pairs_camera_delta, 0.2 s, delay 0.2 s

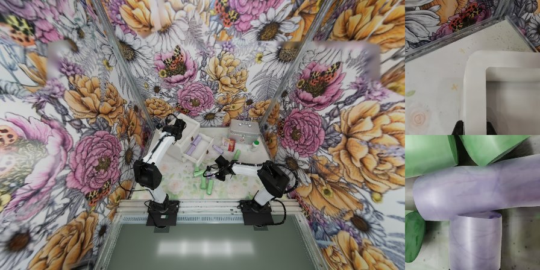R 111 322 891, -34 55 76, 24 -73 64, 24. L -260 23 820, -60 11 80, 50 -72 48, 17. Camera 901, 1 -65 -76

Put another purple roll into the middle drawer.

R: position x=+17 y=-47 z=-55 rotation rx=-1.5 ry=+6.1 rz=+7.3 grip=-14 | L: position x=+0 y=+0 z=+0 rotation rx=+0.1 ry=+0.0 rz=-0.1 grip=-14
